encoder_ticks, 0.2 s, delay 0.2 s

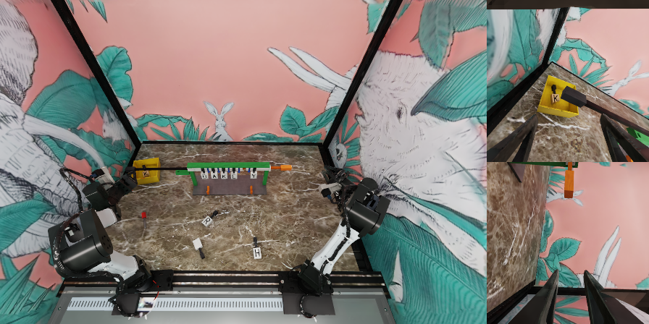R joints -39 120 56 70 -79 -87, 428 -444 168, 77 64 1, -2 2 100, 37. L joints 30 87 32 37 30 -22, 383 459 158, 96 4 -28, 18 -84 50, 90. Camera -118 -55 897, 63 -1 -78, 0 -100 1
1604,3415,2682,2841,1145,1058,37,2391,3041,2409,2471,2388,1798,90

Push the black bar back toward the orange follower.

1598,3426,2691,2806,1139,1048,37,2370,3070,2448,2502,2379,1784,91
